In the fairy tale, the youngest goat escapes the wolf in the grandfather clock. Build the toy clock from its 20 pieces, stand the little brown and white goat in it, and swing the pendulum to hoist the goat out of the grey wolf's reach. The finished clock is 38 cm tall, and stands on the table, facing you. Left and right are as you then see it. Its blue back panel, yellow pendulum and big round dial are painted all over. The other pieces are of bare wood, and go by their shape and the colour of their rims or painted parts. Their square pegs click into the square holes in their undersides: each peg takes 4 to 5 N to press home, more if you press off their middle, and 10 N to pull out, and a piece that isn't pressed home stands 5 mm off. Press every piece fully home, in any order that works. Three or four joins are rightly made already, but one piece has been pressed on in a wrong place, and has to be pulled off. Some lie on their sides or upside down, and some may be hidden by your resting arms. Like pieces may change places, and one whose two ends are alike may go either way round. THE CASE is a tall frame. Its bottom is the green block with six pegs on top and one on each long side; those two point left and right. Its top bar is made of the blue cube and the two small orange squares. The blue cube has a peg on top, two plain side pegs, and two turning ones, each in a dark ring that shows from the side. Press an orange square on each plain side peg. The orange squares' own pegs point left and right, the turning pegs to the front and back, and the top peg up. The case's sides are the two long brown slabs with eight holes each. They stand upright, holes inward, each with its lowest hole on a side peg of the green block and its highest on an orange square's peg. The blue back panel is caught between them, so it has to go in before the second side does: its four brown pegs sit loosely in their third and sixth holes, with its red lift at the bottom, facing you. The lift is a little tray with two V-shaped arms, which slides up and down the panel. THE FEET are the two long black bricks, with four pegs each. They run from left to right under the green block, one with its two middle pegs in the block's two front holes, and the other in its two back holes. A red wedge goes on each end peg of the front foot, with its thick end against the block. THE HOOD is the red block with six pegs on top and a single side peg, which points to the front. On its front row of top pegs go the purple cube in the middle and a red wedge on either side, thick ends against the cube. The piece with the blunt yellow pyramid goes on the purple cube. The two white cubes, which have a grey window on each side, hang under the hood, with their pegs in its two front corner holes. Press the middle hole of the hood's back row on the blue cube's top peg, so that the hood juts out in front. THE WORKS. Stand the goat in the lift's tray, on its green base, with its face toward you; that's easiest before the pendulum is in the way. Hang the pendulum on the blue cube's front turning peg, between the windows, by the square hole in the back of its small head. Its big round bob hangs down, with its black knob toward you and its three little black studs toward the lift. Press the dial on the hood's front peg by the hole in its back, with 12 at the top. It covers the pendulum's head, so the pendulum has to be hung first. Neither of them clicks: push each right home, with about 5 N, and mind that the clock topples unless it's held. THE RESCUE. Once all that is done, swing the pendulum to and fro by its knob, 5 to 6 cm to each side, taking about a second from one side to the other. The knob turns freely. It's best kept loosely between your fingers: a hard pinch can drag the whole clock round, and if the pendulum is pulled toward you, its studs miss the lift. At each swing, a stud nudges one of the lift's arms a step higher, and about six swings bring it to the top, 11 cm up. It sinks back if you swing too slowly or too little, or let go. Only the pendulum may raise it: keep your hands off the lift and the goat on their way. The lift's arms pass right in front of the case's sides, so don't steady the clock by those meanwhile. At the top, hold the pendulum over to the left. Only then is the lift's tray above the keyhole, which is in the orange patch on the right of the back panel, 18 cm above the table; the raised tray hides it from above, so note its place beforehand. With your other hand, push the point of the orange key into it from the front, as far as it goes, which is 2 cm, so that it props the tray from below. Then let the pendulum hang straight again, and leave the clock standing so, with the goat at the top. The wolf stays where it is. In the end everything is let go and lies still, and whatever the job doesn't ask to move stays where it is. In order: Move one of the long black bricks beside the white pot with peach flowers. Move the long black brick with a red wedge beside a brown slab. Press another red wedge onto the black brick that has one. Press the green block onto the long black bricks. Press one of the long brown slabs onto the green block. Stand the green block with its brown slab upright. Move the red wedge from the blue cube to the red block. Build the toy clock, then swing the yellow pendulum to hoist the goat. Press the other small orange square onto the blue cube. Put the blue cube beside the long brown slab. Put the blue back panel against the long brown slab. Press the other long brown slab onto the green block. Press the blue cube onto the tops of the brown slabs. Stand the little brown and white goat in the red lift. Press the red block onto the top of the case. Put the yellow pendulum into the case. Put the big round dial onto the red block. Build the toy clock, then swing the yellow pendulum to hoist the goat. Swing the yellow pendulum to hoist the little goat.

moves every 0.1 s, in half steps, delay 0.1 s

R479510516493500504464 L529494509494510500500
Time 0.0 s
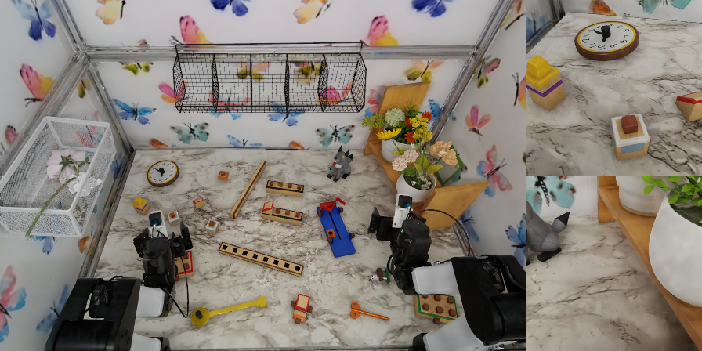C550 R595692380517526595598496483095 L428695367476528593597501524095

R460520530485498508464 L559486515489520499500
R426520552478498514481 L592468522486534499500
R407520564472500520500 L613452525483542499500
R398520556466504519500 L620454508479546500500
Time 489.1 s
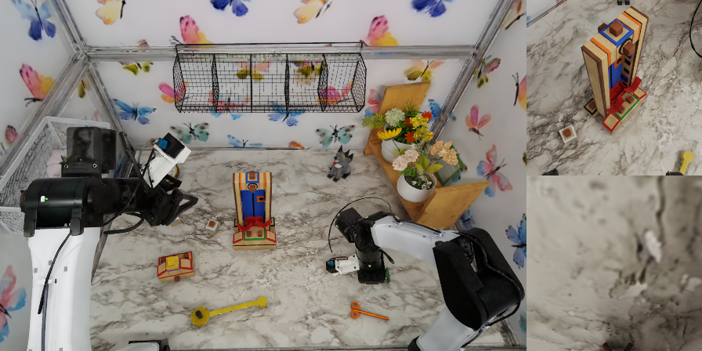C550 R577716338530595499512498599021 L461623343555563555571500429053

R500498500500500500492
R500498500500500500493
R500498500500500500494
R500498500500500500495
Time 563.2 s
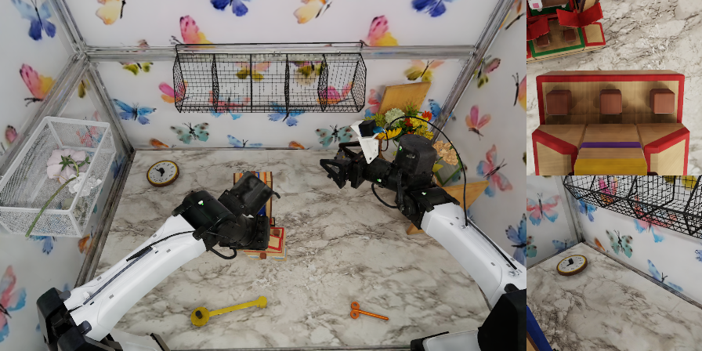C550 R541636384427518566569511572085 L496661339529589536596476483031

R488512471500490497500
R471534435500478492500
R458562387502462485500
R449574355508448479500
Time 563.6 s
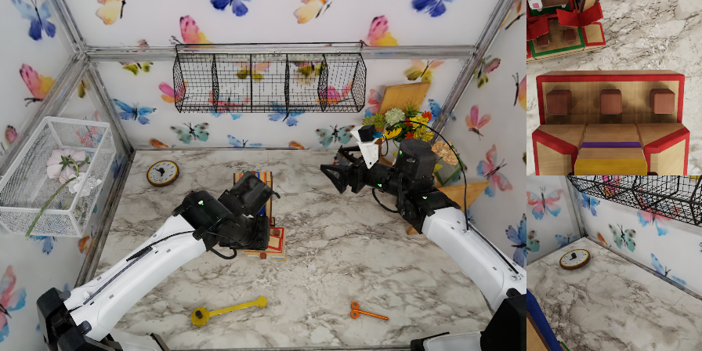C550 R540640380426520564567511574085 L496661339529589536596476483031

R451574343513440478500
R457574340514436480500
R467566358524444482500
R476562374532450482500
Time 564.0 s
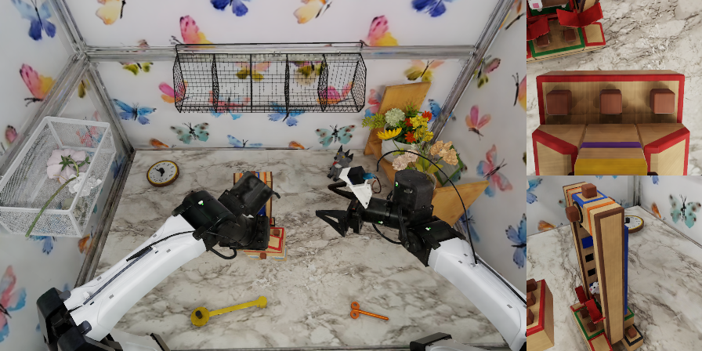C550 R534652357414526544546502589085 L496661339529589536596476483031

R474550411535460485500
R469538444533468489500
R461538468517474493500
R456542480503478497500
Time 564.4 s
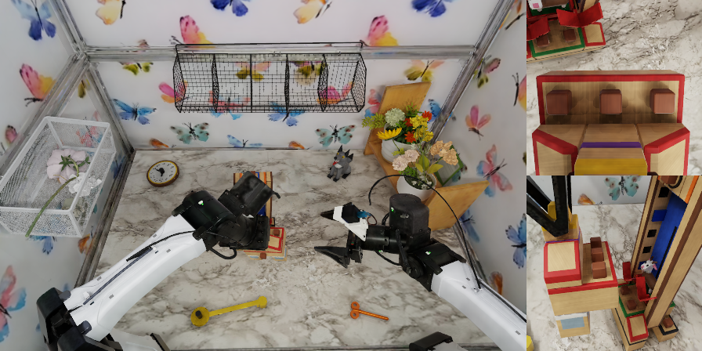C550 R530660343410529532529487595085 L496661339529589536596476483031

R465530491499486499500
R479520497499492501500
R492496491503496503500 L509498495500504497490
R495486483 L519496491500506494490
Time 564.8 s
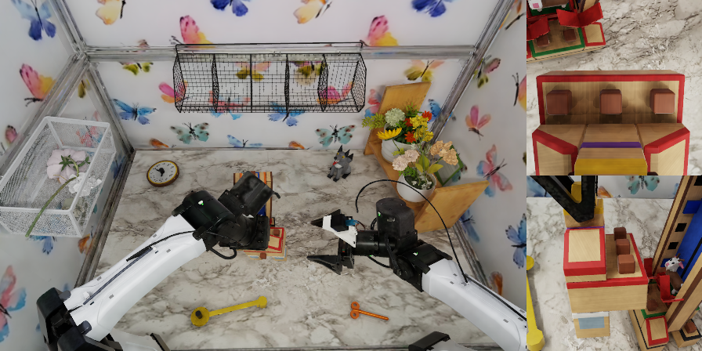C550 R526665341408531526523487597085 L496661339529589536596476483031

R495486483 L529490490498510491490
R497492487 L537484491498512489490
R498504494 L537482491498512489490
R497508497 L537480494498512489490
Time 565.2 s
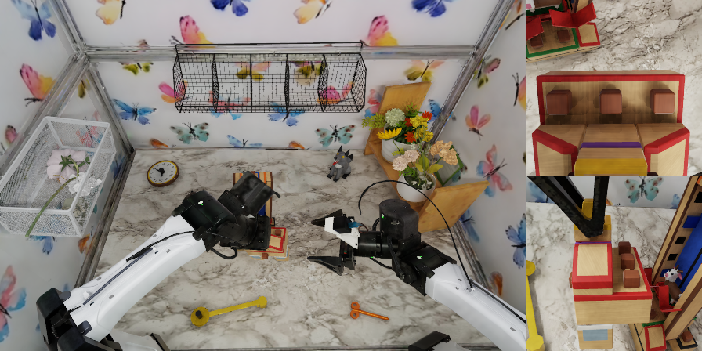C550 R526662339408528526522484596085 L497661339531588535595474482031

R497508497 L533482495498510491490
R497508497 L529486496499508493490
R497508497 L519494497498506494490
R497508497 L509500498499506496490
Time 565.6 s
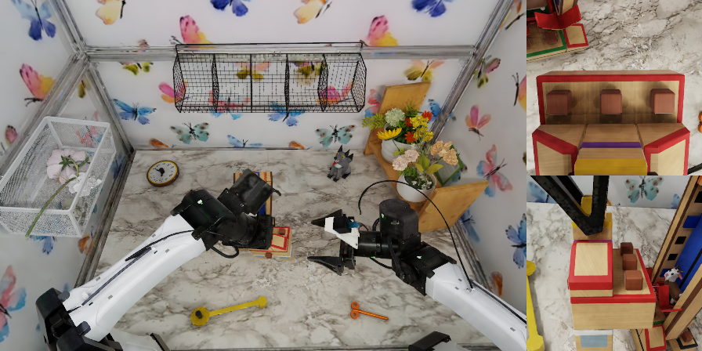C550 R526663339408528526522484596085 L498659338534587535594471480031

R497508497 L509500498499506496490
R497508497 L510500496497506497490
R497506497 L510498496
R499506499 L510498496
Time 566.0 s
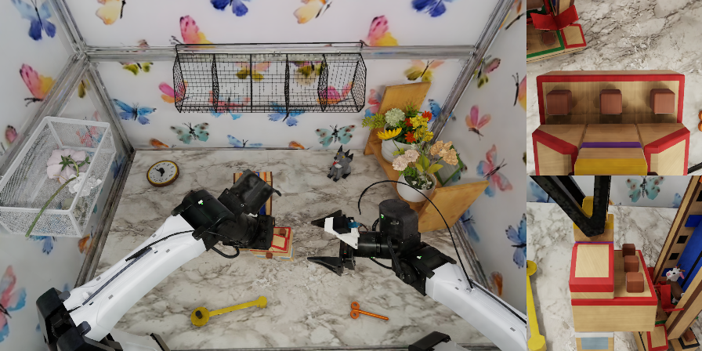C550 R526663339408528525522485596085 L499660338535587534593471478031

R499506499 L509498498
R499506499 L509498498
R499506499 L509498498
R499506499 L509498498
R500506500 L509498498
R500504500 L509498498
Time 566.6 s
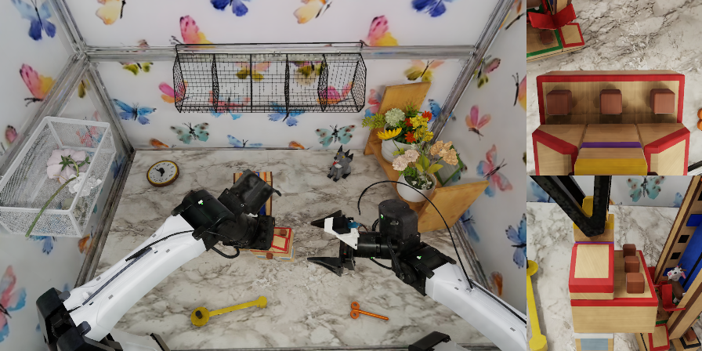C550 R526663339408529525522485596085 L499660338536587534593471478031

R500504500 L507498499
R500504500 L506498500
R499504501 L504498502
R499504501 L504498502
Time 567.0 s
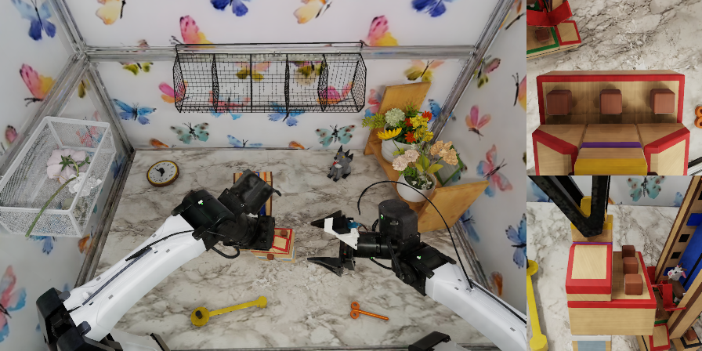C550 R526663339408529525522485597085 L499660338536587533593470478031

L504498502
L504498502
L504498502
L504498502
L504498502
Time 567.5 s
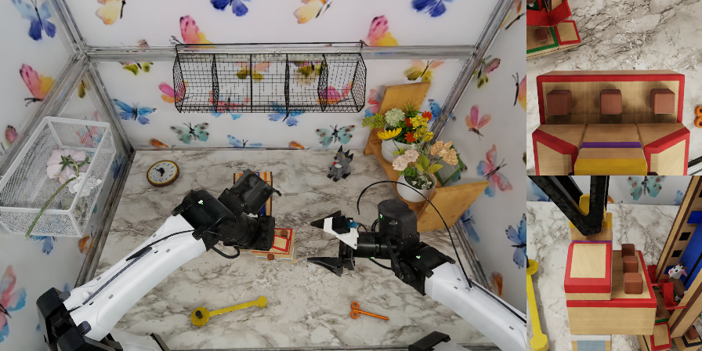C550 R526664339408529525522486597085 L500660338536587533593470478031

hold
hold
hold
hold
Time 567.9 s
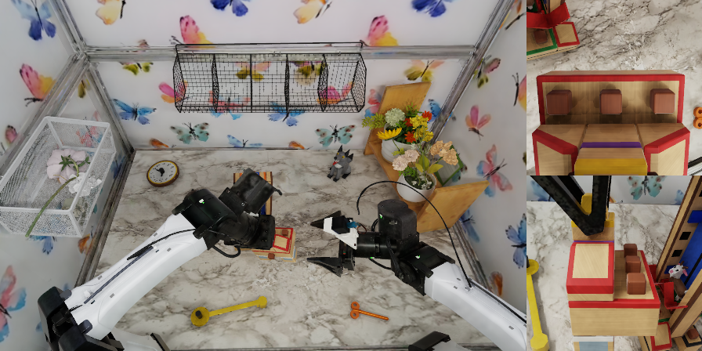C550 R526664339408529525522486597085 L500659338537587533593470477031

hold
R491502502
R481506503
R470510508
R464508513
R459504517505504503500
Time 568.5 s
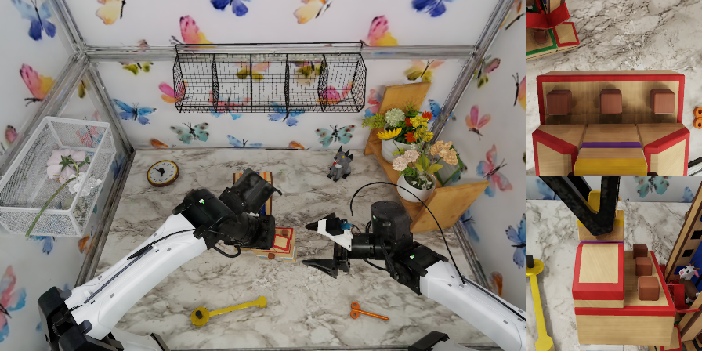C550 R522666338407531522520488597085 L500659338537587533593470477031

R458500519507504505500
R456492523507506505500
R456486529507506505500
R459478529508506506500
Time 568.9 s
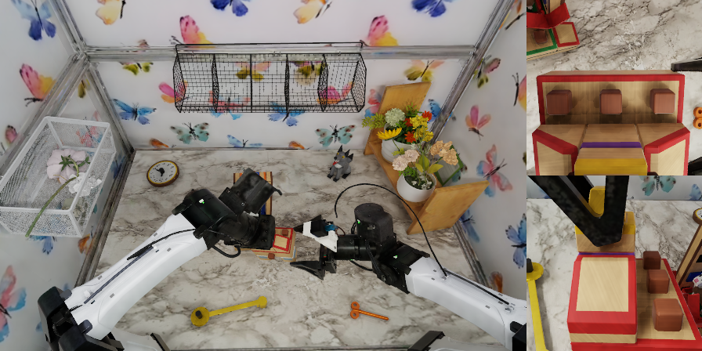C550 R515670338408532521519490598085 L500659338537587533593470477031

R461468532511506506500
R471462528512506508500
R477462526512504508500
R485466522509504508500
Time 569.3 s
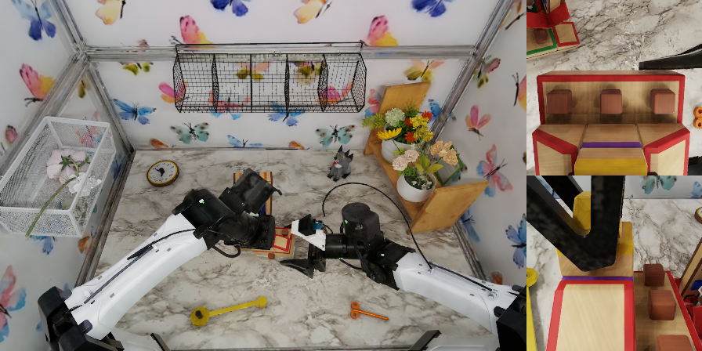C550 R510671340408532522520490598085 L500659338537587533593470477031

R489468518508504506500
R495480512508502506500
R498490510510502505500
R498492510510502505500
